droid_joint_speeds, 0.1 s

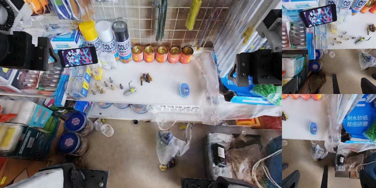R joints -7 76 89 -79 -4 -9, 278 -250 276, 41 2 -91, 5 -100 1, 91. L joints 12 77 98 -85 5 12, 271 273 313, 45 1 -89, 0 -100 -1, 94. Camera 57 -7 575, 46 7 -89, 7 -100 -4

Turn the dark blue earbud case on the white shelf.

[0.24, 0.10, -0.41, 0.41, 0.11, 0.21, 0.09, 0.00, 0.00, 0.00, 0.00, 0.00, 0.00, 0.00]
